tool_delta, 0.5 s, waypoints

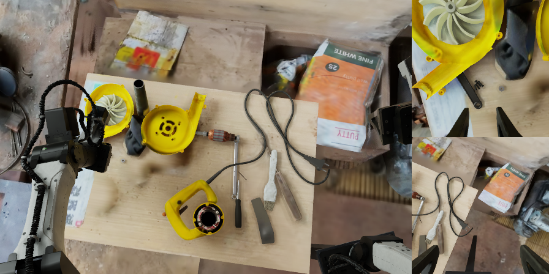R 367 649 232, -11 87 47, 97 -1 26, 94. L -265 884 209, 10 95 28, 96 -2 -27, 33. Camera 962, 0 96 27, 100 0 0

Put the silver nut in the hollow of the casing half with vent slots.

R500500500 L482527510484518546490
